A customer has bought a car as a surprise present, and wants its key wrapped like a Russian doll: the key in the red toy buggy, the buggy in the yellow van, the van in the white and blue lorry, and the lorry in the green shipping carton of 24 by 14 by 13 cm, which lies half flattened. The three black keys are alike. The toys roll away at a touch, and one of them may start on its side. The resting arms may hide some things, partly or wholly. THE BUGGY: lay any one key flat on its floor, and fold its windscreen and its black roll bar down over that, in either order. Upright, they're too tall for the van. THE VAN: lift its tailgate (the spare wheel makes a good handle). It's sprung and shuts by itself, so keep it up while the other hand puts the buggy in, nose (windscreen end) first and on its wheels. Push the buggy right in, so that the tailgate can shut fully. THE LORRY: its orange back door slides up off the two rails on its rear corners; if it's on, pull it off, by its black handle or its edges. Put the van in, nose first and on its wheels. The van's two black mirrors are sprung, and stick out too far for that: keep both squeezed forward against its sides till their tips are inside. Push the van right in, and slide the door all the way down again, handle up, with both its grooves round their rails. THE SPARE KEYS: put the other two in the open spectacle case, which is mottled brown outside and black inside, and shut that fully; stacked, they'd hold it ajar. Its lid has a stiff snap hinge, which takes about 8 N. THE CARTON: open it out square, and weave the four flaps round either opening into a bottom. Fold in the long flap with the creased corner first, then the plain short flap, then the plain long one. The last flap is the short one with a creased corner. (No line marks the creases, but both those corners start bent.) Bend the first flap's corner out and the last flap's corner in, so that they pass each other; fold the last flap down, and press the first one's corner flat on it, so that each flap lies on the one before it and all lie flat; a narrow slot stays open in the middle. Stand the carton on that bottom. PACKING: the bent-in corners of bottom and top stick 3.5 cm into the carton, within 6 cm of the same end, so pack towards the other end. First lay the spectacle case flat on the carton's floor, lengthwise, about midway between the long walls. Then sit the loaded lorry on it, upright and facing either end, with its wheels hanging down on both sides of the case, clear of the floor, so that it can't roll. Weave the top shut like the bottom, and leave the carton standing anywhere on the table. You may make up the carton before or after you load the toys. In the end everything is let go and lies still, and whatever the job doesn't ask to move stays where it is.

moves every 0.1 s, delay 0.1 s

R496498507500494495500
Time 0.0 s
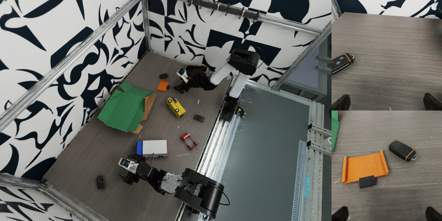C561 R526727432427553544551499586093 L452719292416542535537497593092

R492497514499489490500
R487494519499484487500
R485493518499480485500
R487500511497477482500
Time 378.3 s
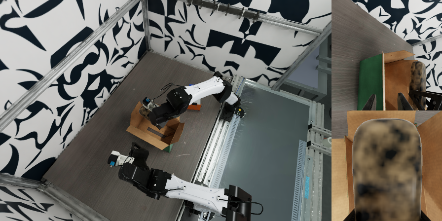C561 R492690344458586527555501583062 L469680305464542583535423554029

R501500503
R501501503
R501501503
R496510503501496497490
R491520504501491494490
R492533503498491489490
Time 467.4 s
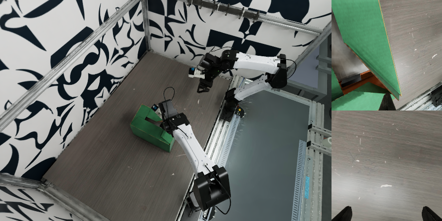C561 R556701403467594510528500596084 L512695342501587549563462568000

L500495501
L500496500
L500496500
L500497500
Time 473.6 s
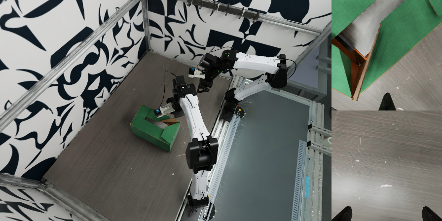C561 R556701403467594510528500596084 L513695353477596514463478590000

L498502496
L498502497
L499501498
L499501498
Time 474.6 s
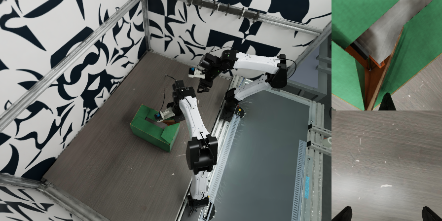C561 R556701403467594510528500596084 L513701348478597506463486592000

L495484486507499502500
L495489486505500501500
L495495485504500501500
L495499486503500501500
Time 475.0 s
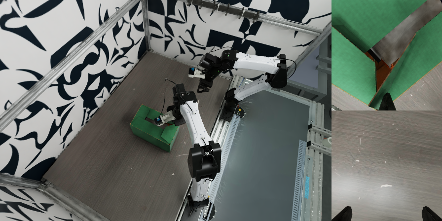C561 R556701403467594510528500596084 L513700343477597508462483591000

L496500487504500501500
L496502490504500501500
L496506490
L496511489
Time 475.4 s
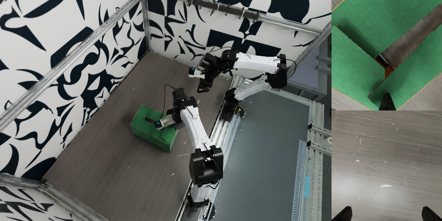C561 R556701403467594510528500596084 L513701340476596512462479590000

L496516489
L496511491
L496509491
L496509491496500500500
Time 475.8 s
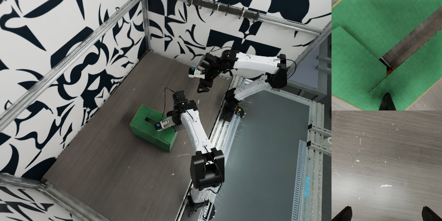C561 R556701403467594510528500596084 L513703340476596515462477590000

L496509491496500499500
L502496491496501499500
L507482492496501499500
L511470493496501499500
L514459496
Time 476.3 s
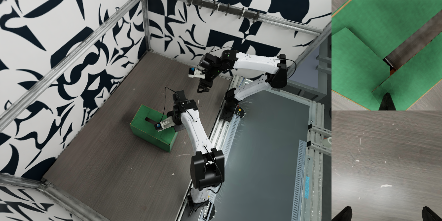C561 R556701403467594510528500596084 L513701339476596513462479590000

L516456498500500500534
L517458495499500500534
L514465493499499500540
L511470492498499500527
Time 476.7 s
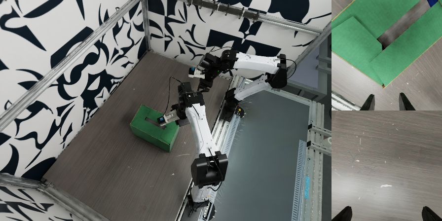C561 R556701403467594510528500596084 L518688340476596515464477590037

L509476492498499500518
L507480494499499500505
L505487494
L503492495
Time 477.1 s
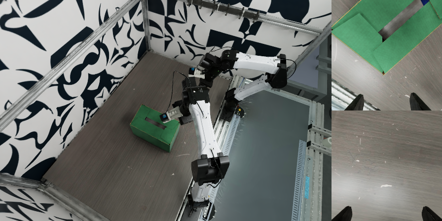C561 R556701403467594510528500596084 L520681339476596515463477590059

L502495497
L501495499
L501495500
L501495501
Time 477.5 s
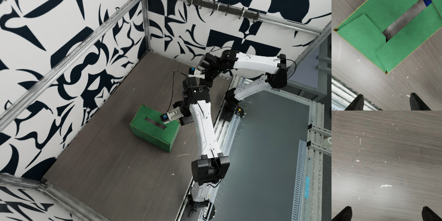C561 R556701403467594510528500596084 L521680338477596513463479590059

L501495501
L501495501
L501495501
L501495501
L501495501
L501496500
L500498500
hold
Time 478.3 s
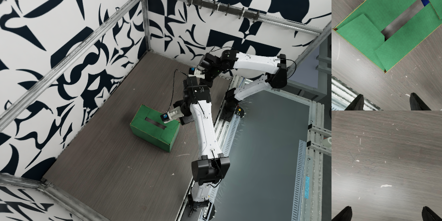C561 R556701403467594510528500596084 L521679339476596514463478590059

hold
hold
hold
hold
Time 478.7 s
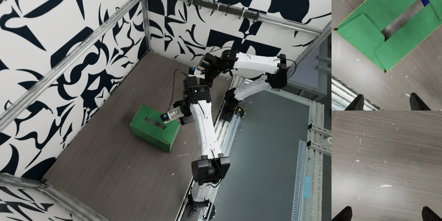C561 R556701403467594510528500596084 L521679338476596514463478590059

hold
hold
hold
hold
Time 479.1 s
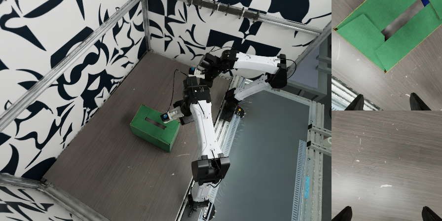C561 R556701403467594510528500596084 L521679338476596514463478590059

hold
hold
hold
hold
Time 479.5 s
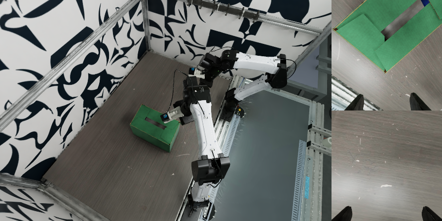C561 R556701403467594510528500596084 L521679338476596514463478590059

done
